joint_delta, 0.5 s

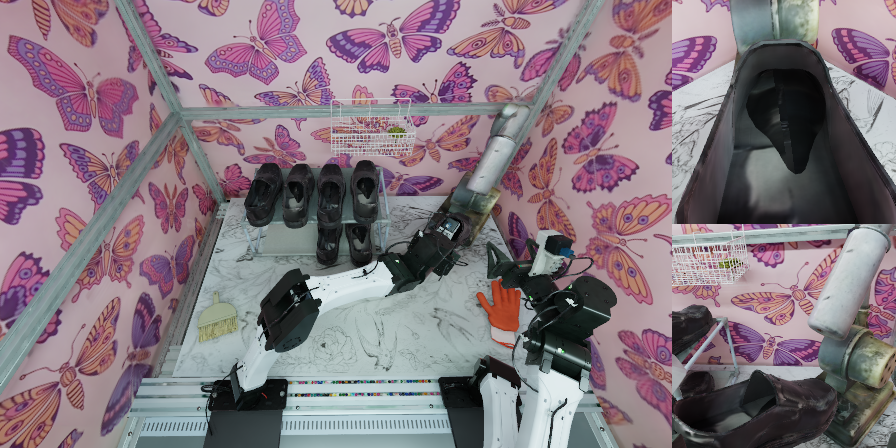R joints -30 25 41 -18 -35 0, 233 -326 351, 99 10 -4, 9 -99 -3, 92. L joints -64 120 101 -6 -22 -6, 322 -220 233, 69 -60 -40, -67 -74 -6, 75. Camera -127 65 868, 64 0 -77, -1 -100 -1

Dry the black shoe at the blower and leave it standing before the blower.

R500500500500500500501 L500491499498502500459
